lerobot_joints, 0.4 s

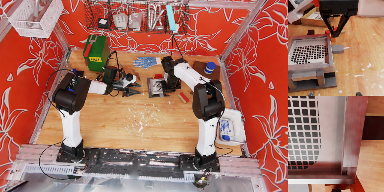R joints 22 122 98 -66 1 12, 378 -151 65, 1 -1 -100, 18 -98 1, 0. L joints -18 118 60 21 66 35, 372 28 91, 4 -97 -26, -100 -4 0, 43. Camera -118 -13 857, 50 1 -86, 6 -100 2
{"right_j1.pos": 22.0, "right_j2.pos": 122.0, "right_j3.pos": 98.4, "right_j4.pos": -66.4, "right_j5.pos": 0.8, "right_j6.pos": 12.0, "right_grip.pos": 0, "left_j1.pos": -17.8, "left_j2.pos": 118.0, "left_j3.pos": 59.6, "left_j4.pos": 21.2, "left_j5.pos": 65.8, "left_j6.pos": 35.2, "left_grip.pos": 47}

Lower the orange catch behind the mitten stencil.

{"right_j1.pos": 22.3, "right_j2.pos": 122.4, "right_j3.pos": 101.2, "right_j4.pos": -70.4, "right_j5.pos": 0.3, "right_j6.pos": 12.8, "right_grip.pos": 0, "left_j1.pos": -17.8, "left_j2.pos": 118.0, "left_j3.pos": 59.6, "left_j4.pos": 21.2, "left_j5.pos": 65.8, "left_j6.pos": 35.2, "left_grip.pos": 48}
